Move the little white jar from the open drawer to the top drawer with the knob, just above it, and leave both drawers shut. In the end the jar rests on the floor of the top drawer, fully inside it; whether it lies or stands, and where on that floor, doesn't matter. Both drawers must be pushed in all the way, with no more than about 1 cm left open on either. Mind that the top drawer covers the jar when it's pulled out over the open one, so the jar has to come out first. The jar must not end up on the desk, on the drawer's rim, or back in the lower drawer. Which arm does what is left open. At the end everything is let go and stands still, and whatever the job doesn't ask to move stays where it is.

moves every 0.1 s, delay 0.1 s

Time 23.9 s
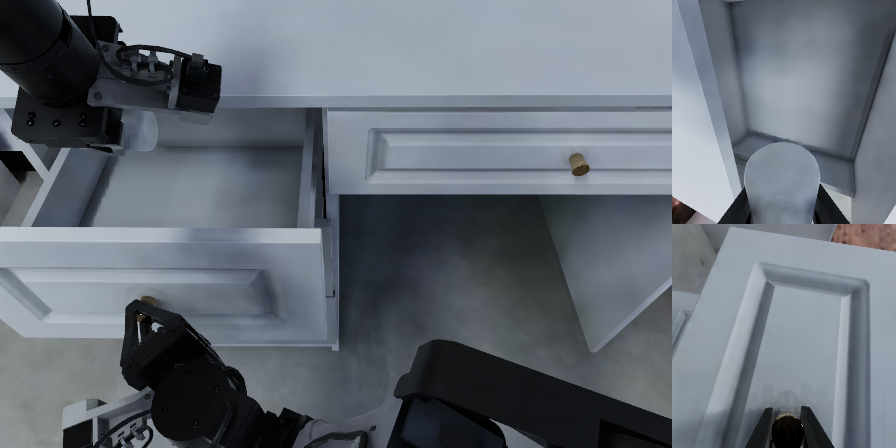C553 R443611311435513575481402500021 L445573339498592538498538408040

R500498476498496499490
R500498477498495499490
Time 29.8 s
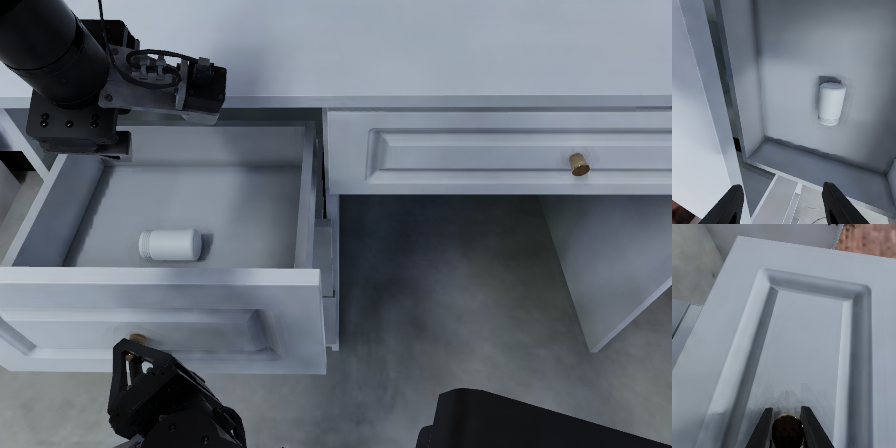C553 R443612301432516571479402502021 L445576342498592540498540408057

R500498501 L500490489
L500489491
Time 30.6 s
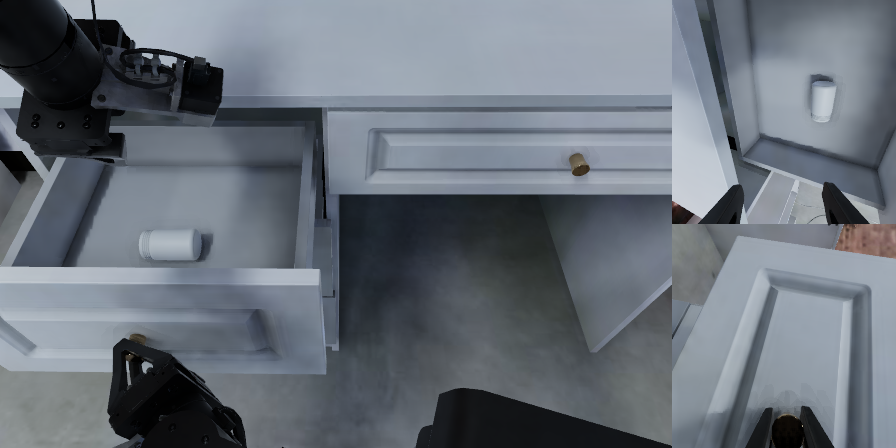C553 R443612301432516571479402502021 L445574340498592538498538408057

L500498500
hold
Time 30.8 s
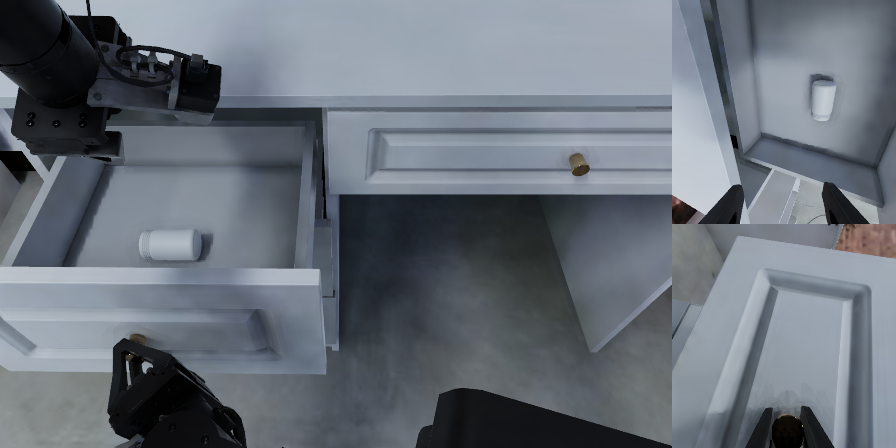C553 R443612301432516571479402502021 L445573339498592539498539408057

hold
hold
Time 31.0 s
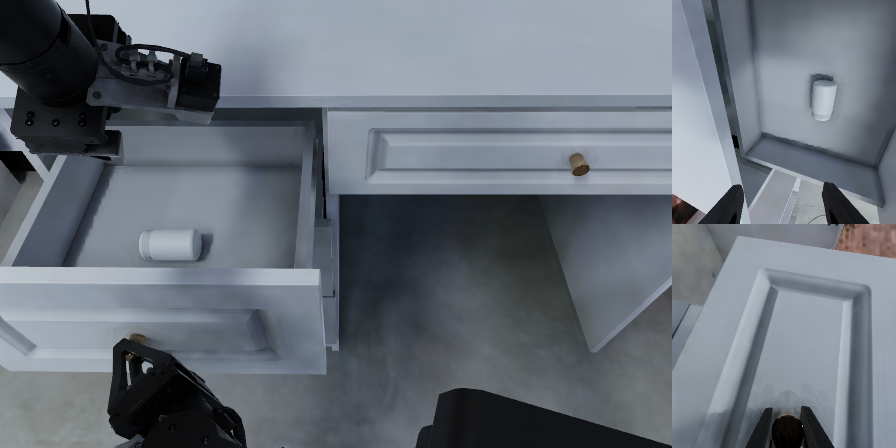C553 R443612301432516571479402502021 L445573339498592539498539408057

R499498506501500501514
R499498513501500501510
R499498524501500501509
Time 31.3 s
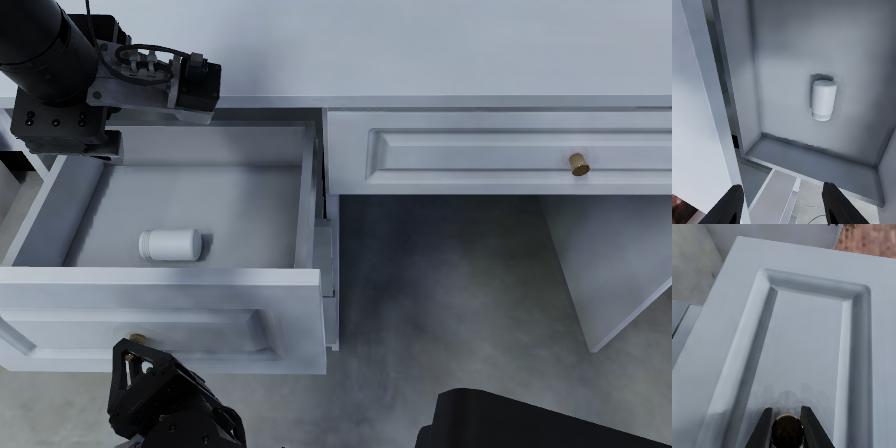C553 R442611301431515571480402502027 L445573339498592539498539408057

R500504536
R501503547500503497500
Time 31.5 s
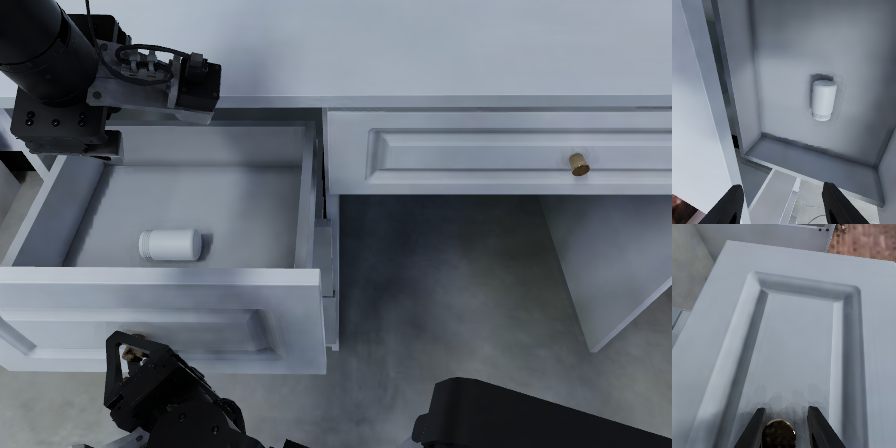C553 R442610303428513569483401501031 L445573339498592539498539408057

R502503556500505496500
R504503555500506495500
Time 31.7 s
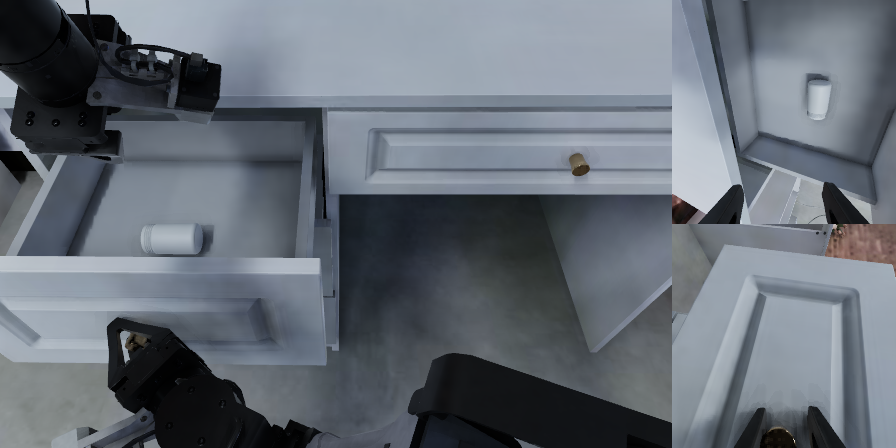C553 R441610307427512567484401501031 L445573339498592539498539408057

R504504556500506495500
R504504555499506494500
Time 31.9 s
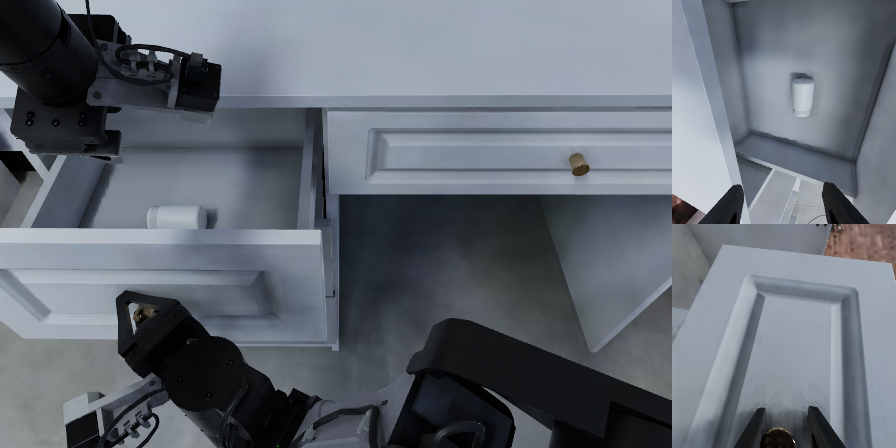C553 R441610315427512567485401501031 L445573339498592539498539408057

R504504552499506494500
R504504555499505494500
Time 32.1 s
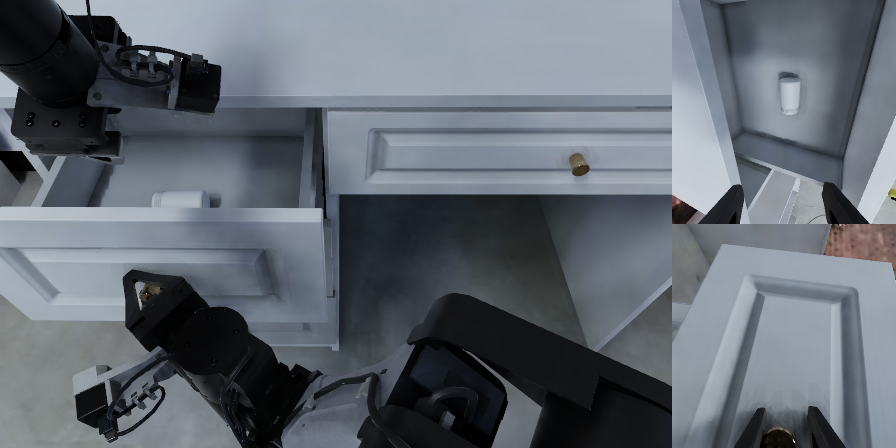C553 R441610321427512568485401501031 L445573339498592539498539408057

R504504556499505494500
R504504553499505495500
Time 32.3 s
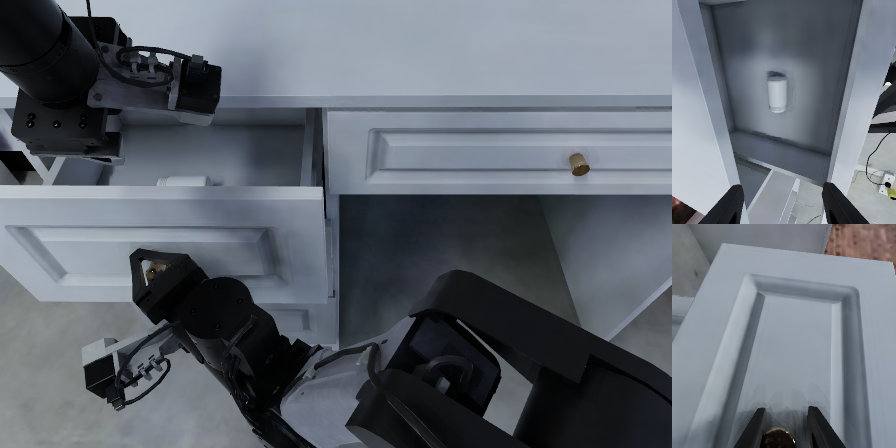C553 R441610328428512568485401501031 L445573339498592539498539408057

R504505554499505495500
R504505554499505494500
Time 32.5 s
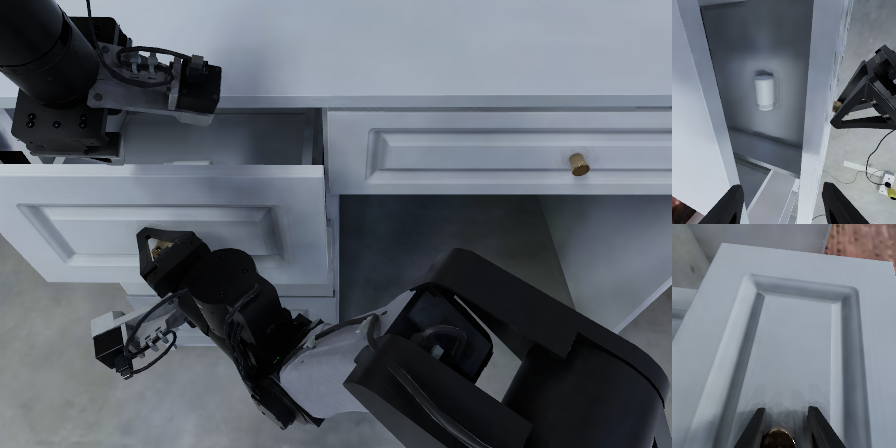C553 R441610335428511568485401501031 L445573339498592539498539408057

R505505542499504494500
R505505538498504494500
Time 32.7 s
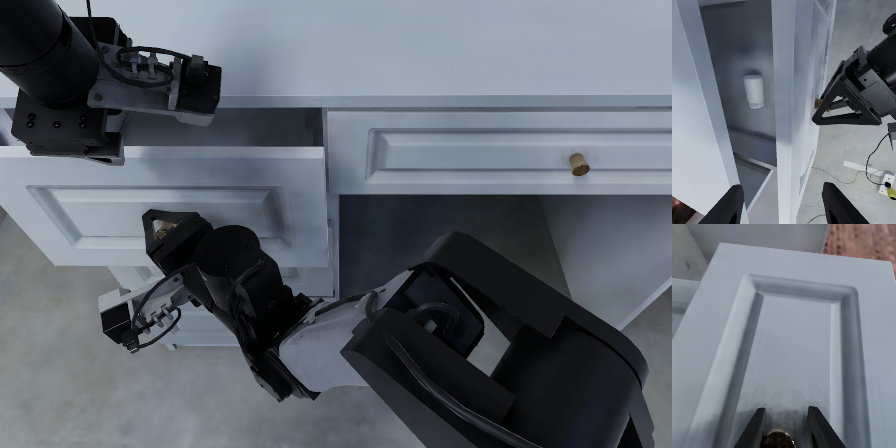C553 R441610342428511568486401500031 L445573339498592539498539408057

R505506534498504494500
R505505535498505494500
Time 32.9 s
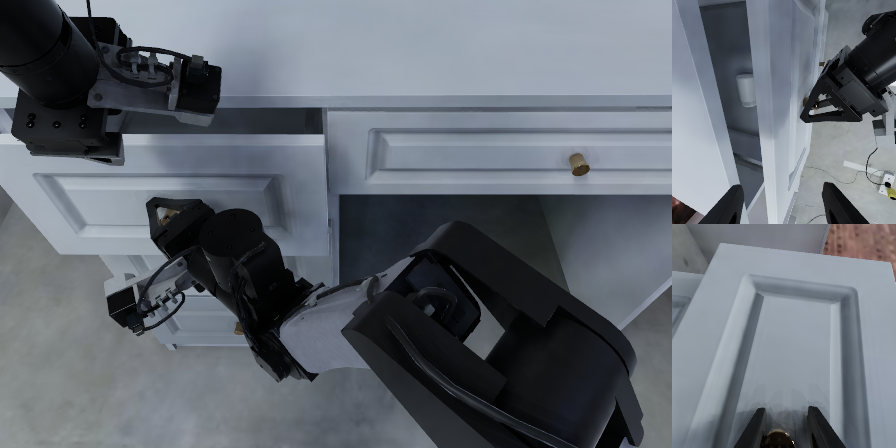C553 R441610346428511568485401500031 L445573339498592539498539408057

R505506537498505494500
R506506535498505494500
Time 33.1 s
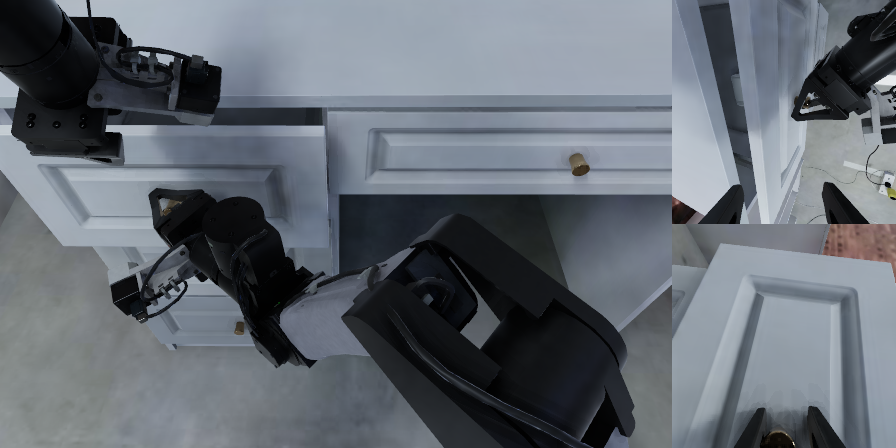C553 R441610350428511568485401500031 L445573339498592539498539408057

R506506533498505494500
R506506531498505494500
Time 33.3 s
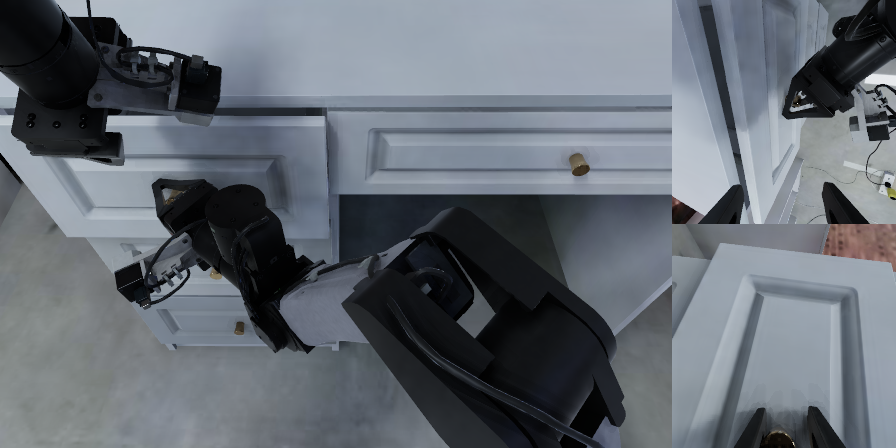C553 R441610353428511568485401500031 L445573339498592539498539408057

R506506531497505494500
R506506530497505494500
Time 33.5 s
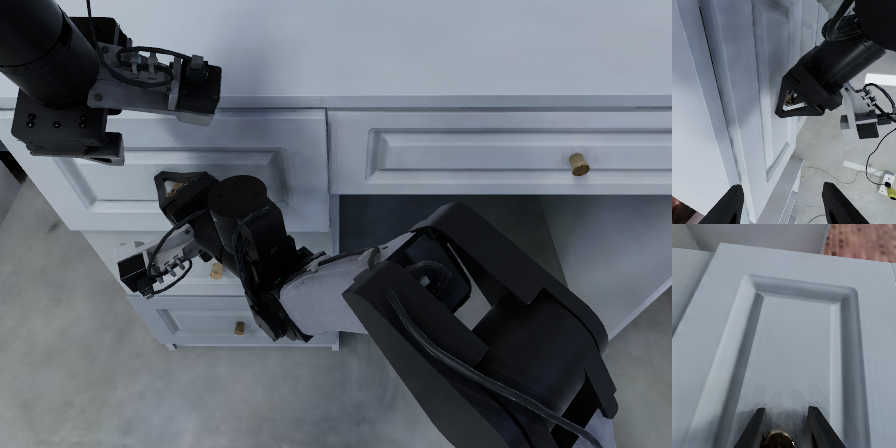C553 R441610356428510568485401500031 L445573339498592539498539408057

R506506529497505494500
R506506528498505494500
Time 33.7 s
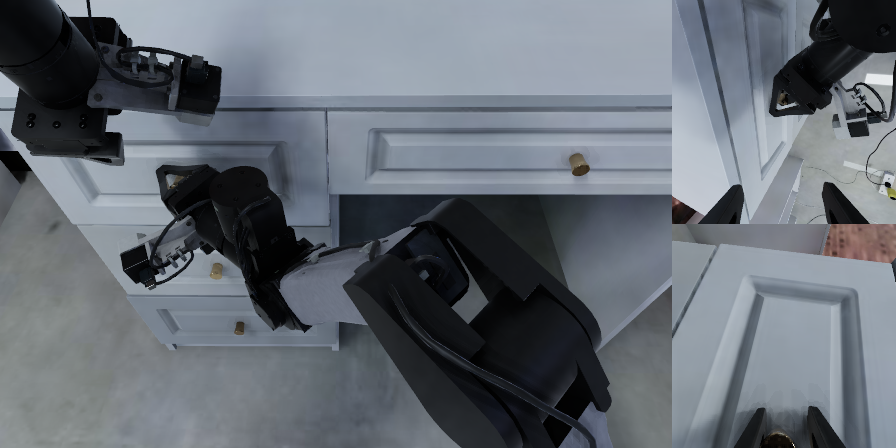C553 R441610358427511567485401500031 L445573339498592539498539408057

R510506531498507495500
R514505534498509495500
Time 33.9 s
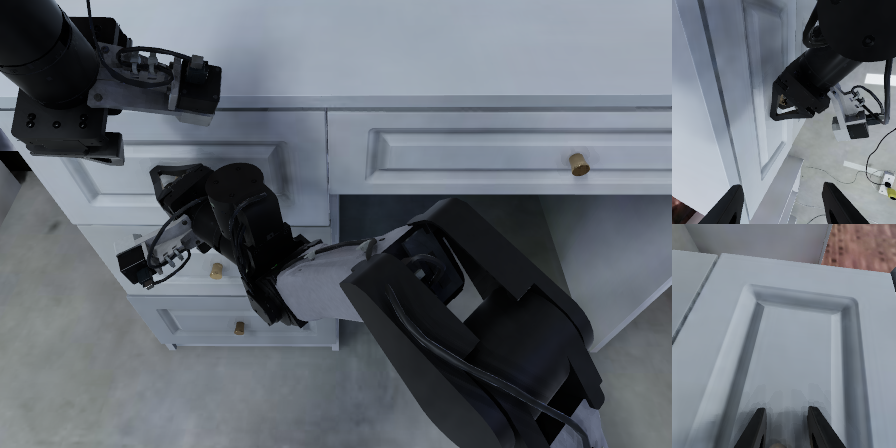C553 R439611358425511565485401500031 L445573339498592539498539408057

R518505537498511495500
R521505539498512495500
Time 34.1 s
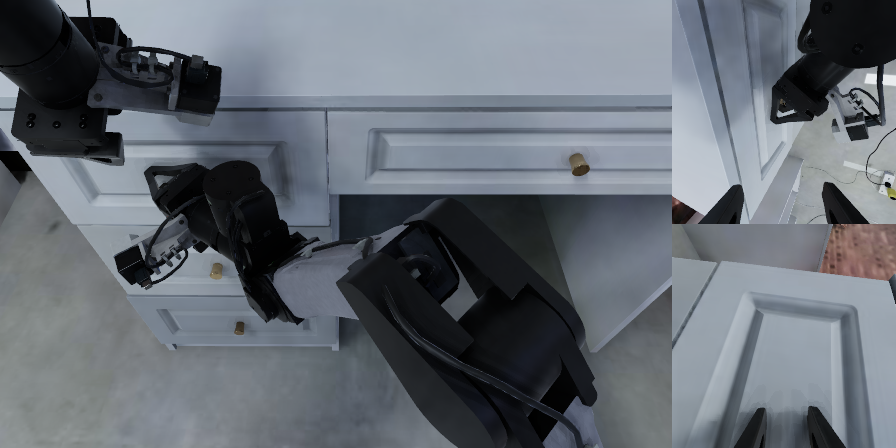C553 R437611358423511563485401499031 L445573339498592539498539408057

R523504540498514495500
R526504528498515494540
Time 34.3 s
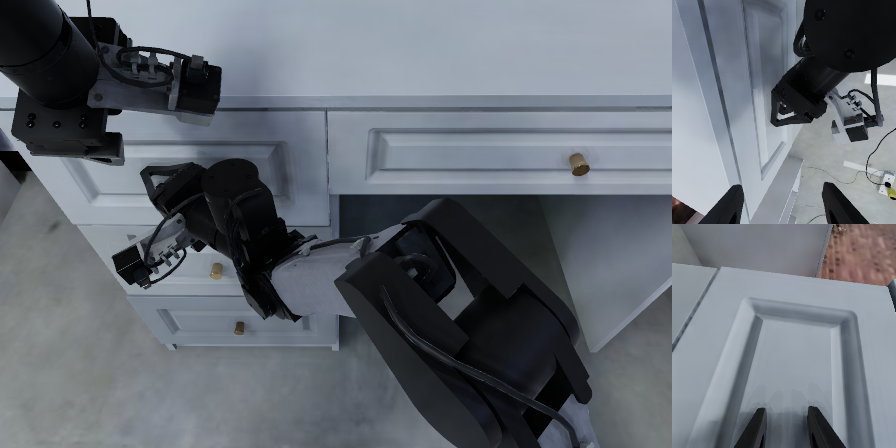C553 R436611358421511561485401499031 L445573339498592539498539408057

R528504515498516494540
R531510502496518493531
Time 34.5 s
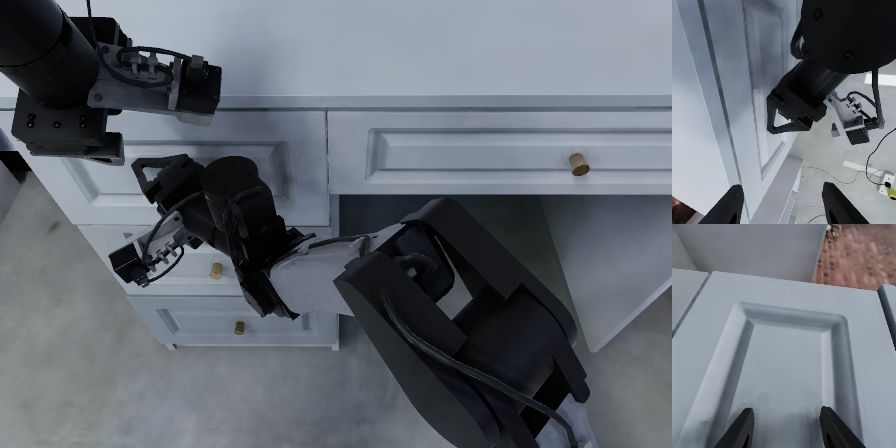C553 R435608358420507559488401496060 L445573339498592539498539408057

R532519489494518490510
R526520482493515490505
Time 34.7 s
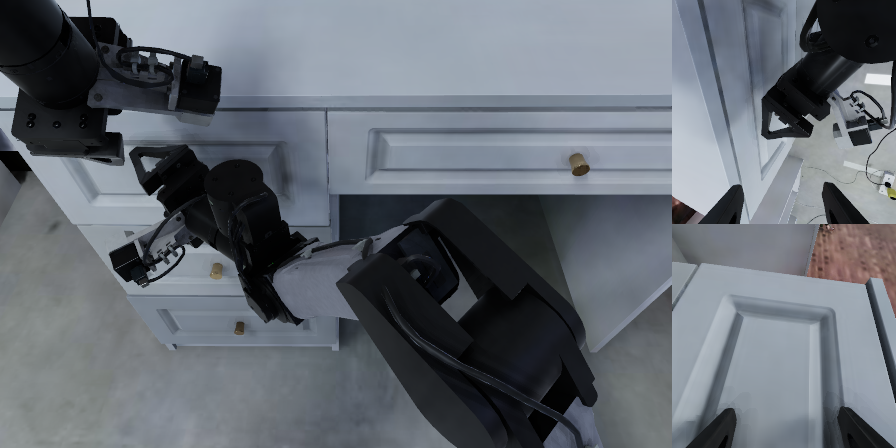C553 R438607357423505564489401494077 L445573339498592539498539408057

R524520474492511490500
R523522468492508490500
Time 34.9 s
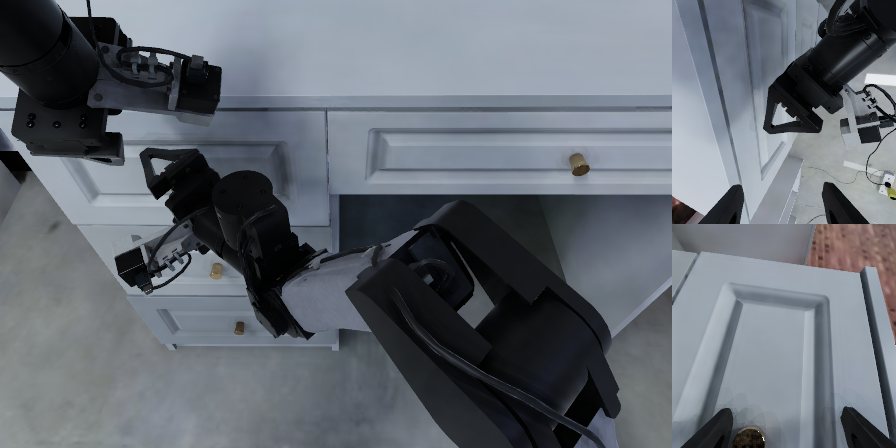C553 R441605354426504567490401494080 L445573339498592539498539408057

R526525470491508489500
R528524478491508489500
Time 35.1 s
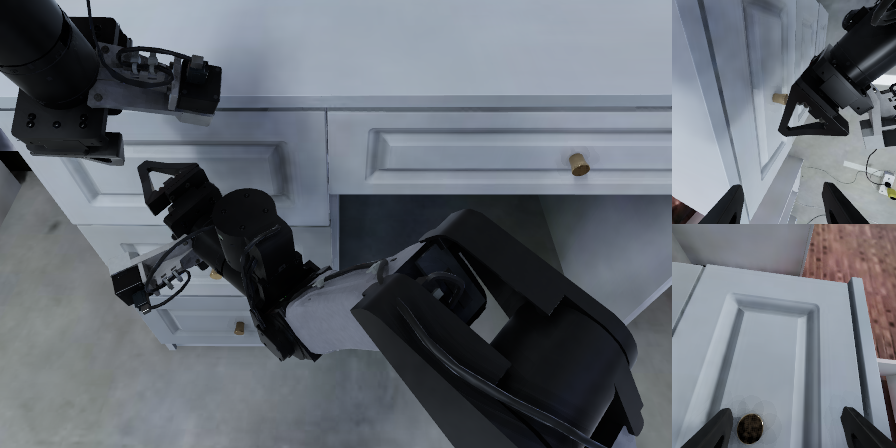C553 R443605348426503567490401494080 L445573339498592539498539408057

R528524485491508489500
R528525489491508489500
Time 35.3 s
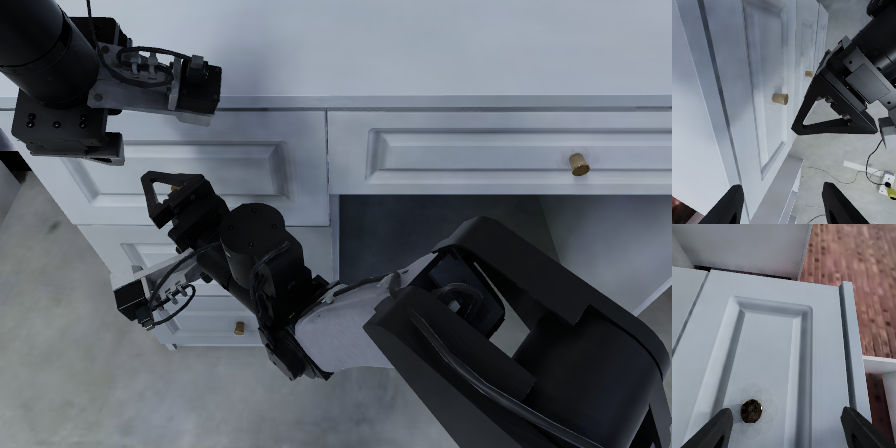C553 R445603344426503567490401493080 L445573339498592539498539408057

R525528492491507488500
R522530493490507488500
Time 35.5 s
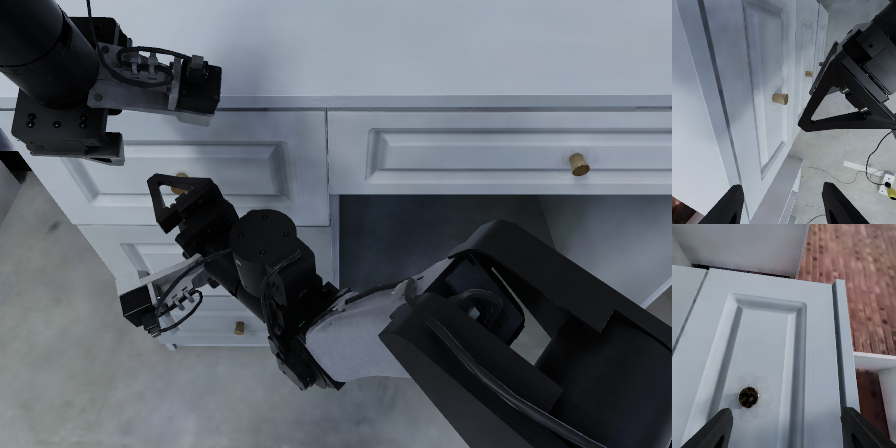C553 R448602342426502568491401493080 L445573339498592539498539408057

R520532496490507488500
R519532496490507488500
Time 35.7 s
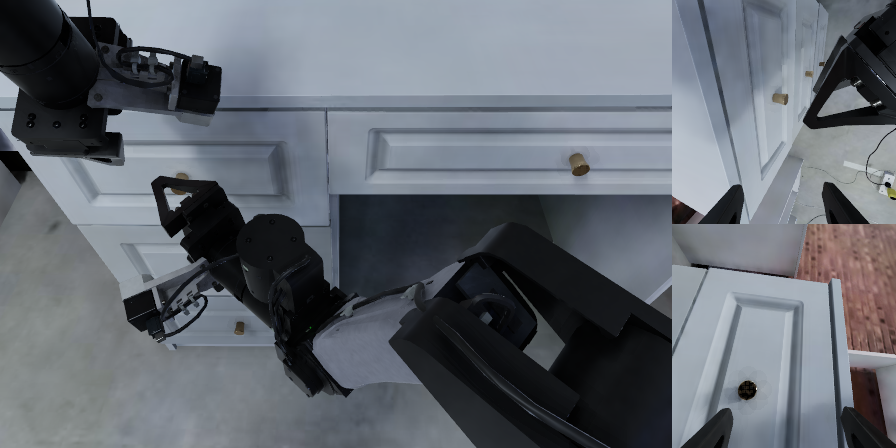C553 R449601340427501568491401493080 L445573339498592539498539408057

R519533497490507487500
R520533496489507487500
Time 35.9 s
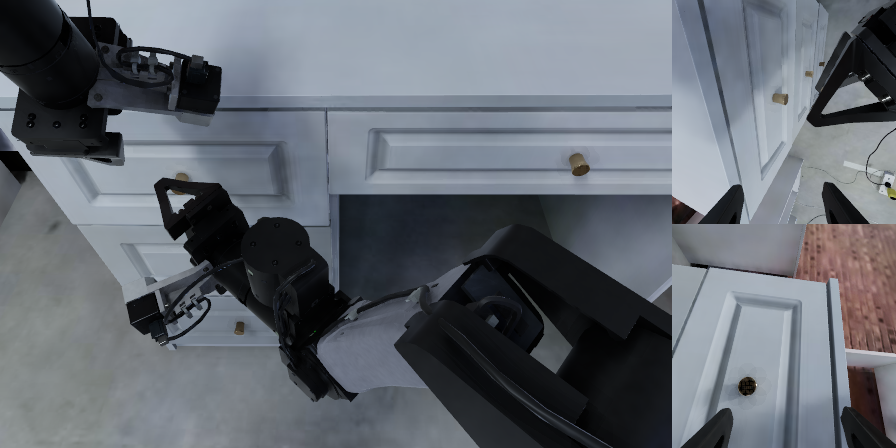C553 R450601339427501568492401492080 L445573339498592539498539408057

R520532496490507487500
R518532498490507487500
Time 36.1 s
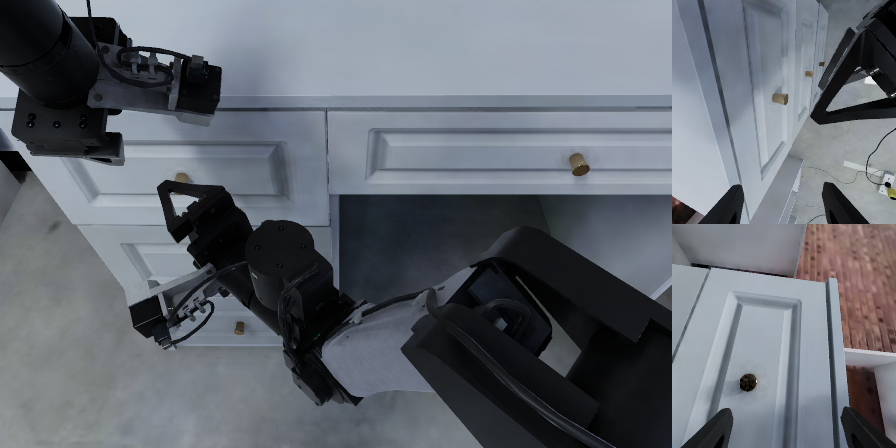C553 R451601338427501568491401492080 L445573339498592539498539408057

R515534500490507487500
R514535502489507487500
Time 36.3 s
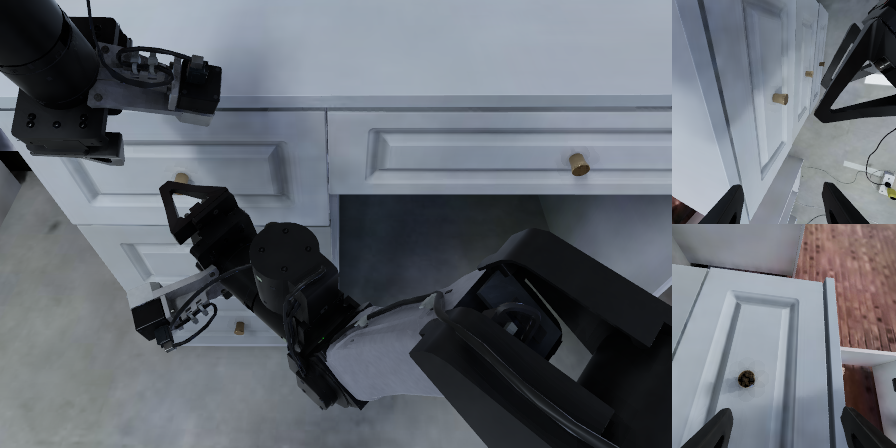C553 R452600338427501568492401492080 L445573339498592539498539408057

R514536502489506487500
R513536502489506487500
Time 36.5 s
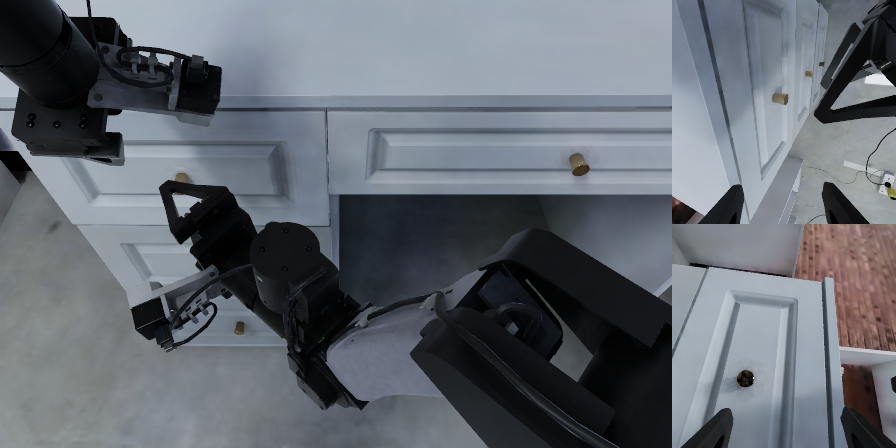C553 R452600338427500568492401492080 L445573339498592539498539408057

R513536501489506487500
R511535501489506487500
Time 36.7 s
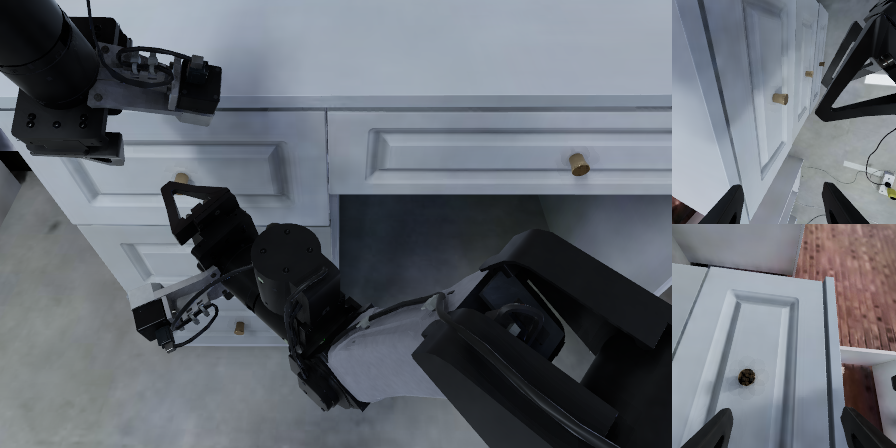C553 R453600338427501569492401492080 L445573339498592539498539408057

R509535502490505487500
R506535502490503488500
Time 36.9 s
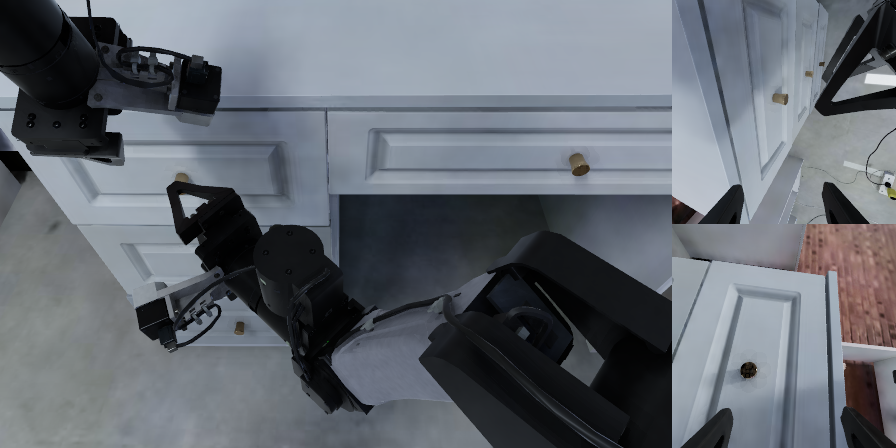C553 R454601338429502571490401493080 L445573339498592539498539408057

R503533500491501489500
R501529499492500490500
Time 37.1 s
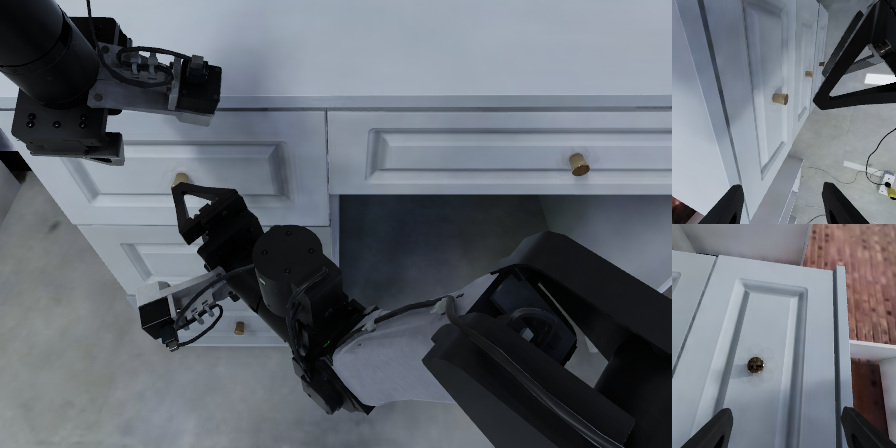C553 R455602338431505572488401496080 L445573339498592539498539408057

R500524498493500492500
R500519498495499494500
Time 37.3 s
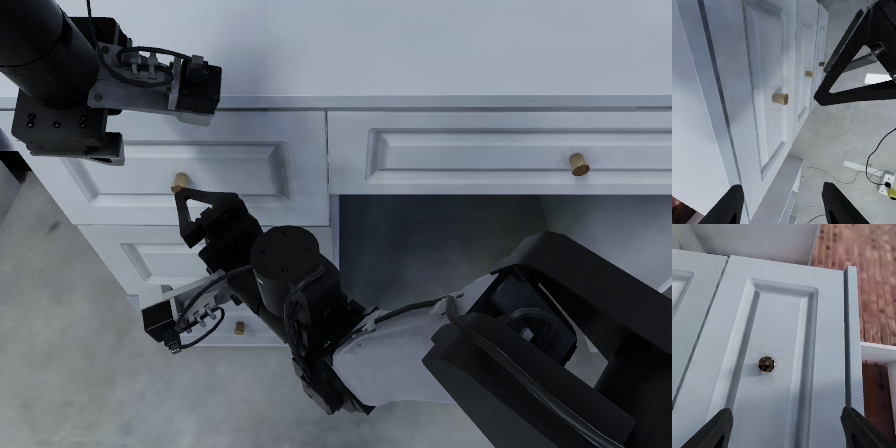C553 R455605338431509572485401498080 L445573339498592539498539408057

R500513499496499496500
R500508499498499498500
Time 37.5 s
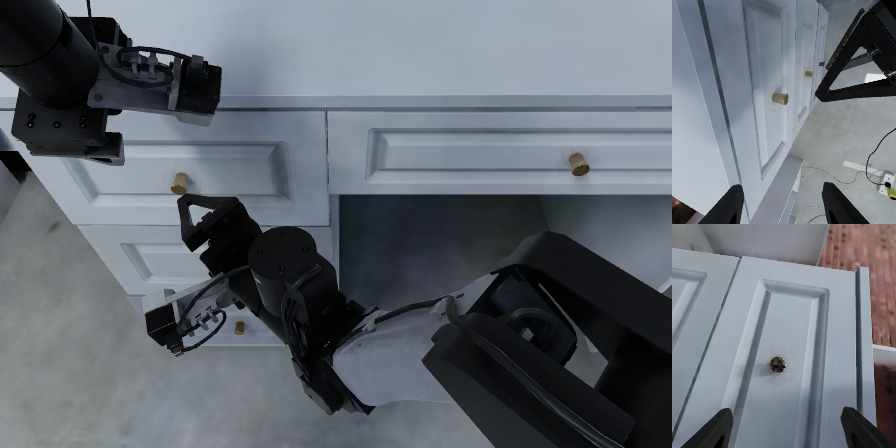C553 R456607338432513572482402501080 L445573339498592539498539408057

R499504499
R499501499
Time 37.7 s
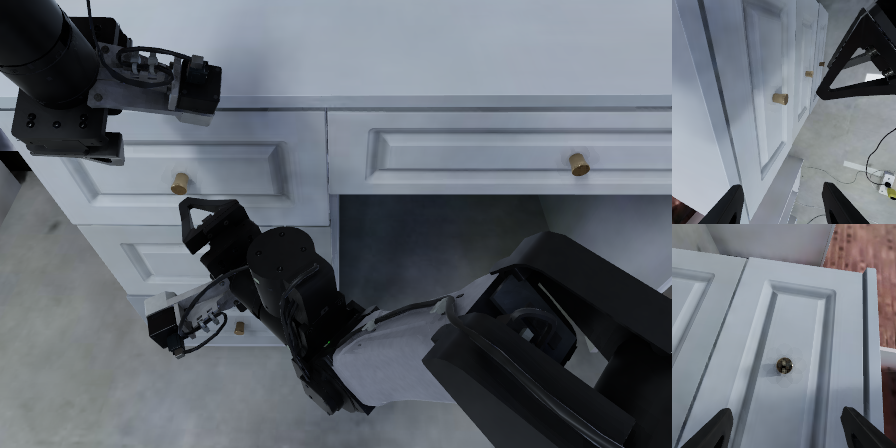C553 R456609338432515572481402502080 L445573339498592539498539408057

hold
hold
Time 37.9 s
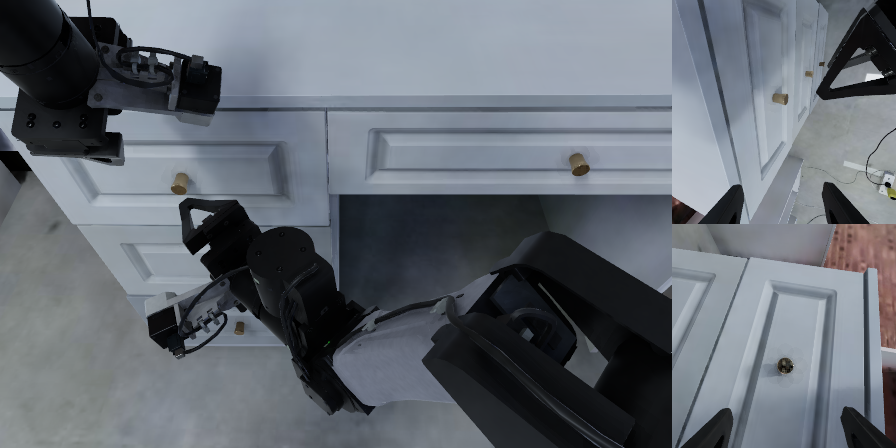C553 R456609338432515572481402502080 L445573339498592539498539408057

R498500499
R498500499
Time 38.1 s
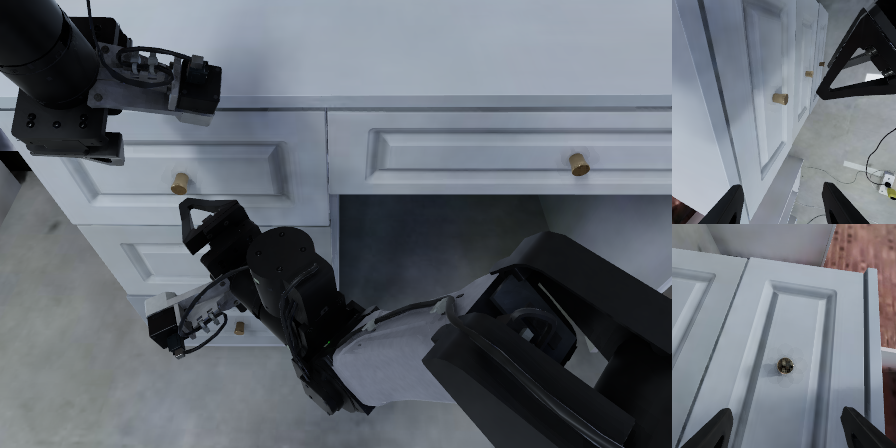C553 R456609338432515572481402502080 L445573339498592539498539408057

R499500499
hold
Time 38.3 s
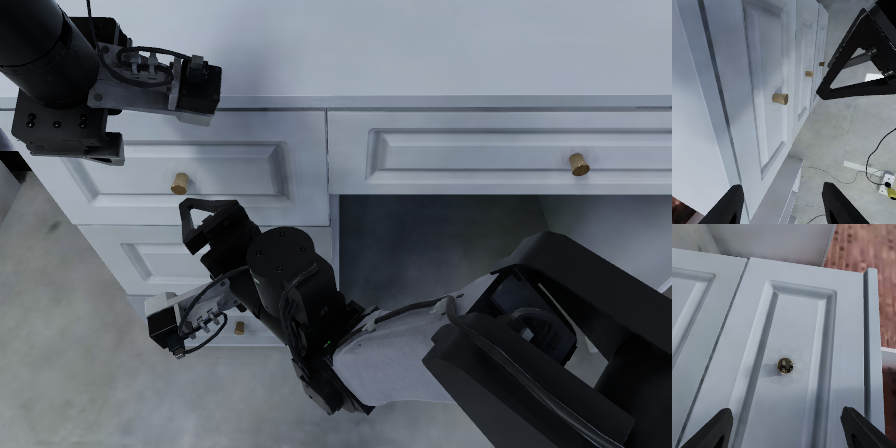C553 R456609338432515572481402502080 L445573339498592539498539408057

hold
hold
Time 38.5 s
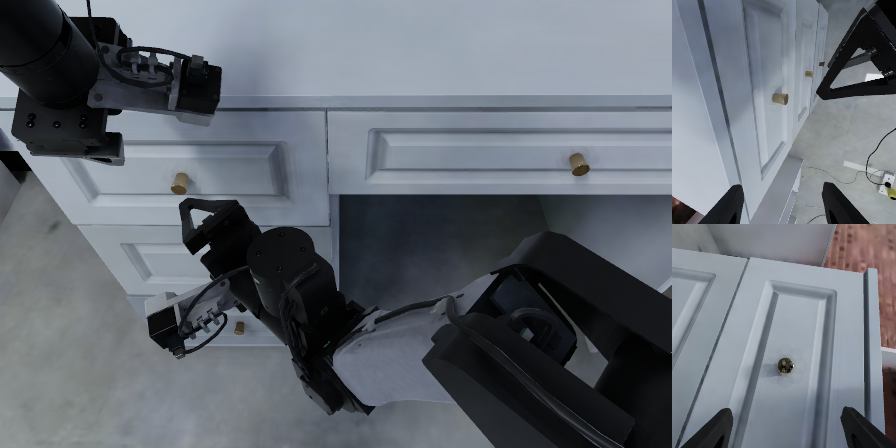C553 R456609338432515572481402502080 L445573339498592539498539408057

hold
hold
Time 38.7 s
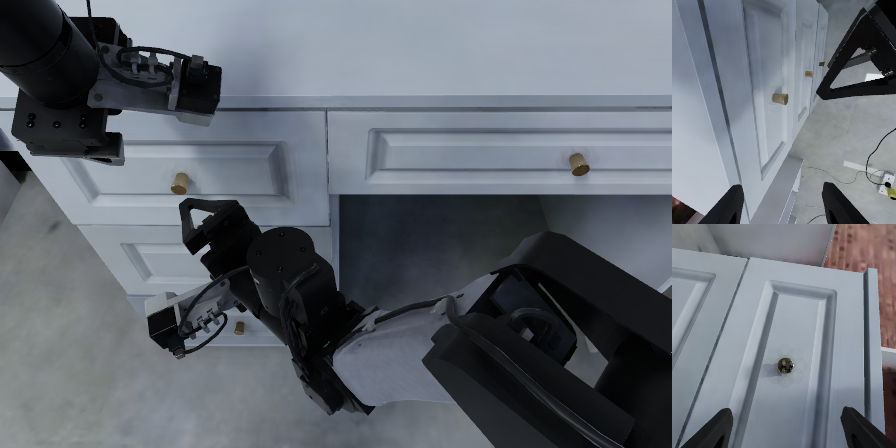C553 R456609338432515572481402502080 L445573339498592539498539408057

hold
hold
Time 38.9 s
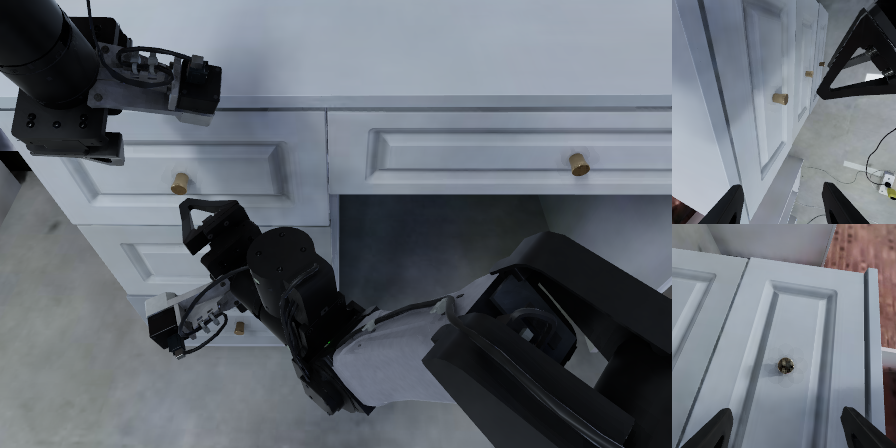C553 R456609338432515572481402503080 L445573339498592539498539408057

done
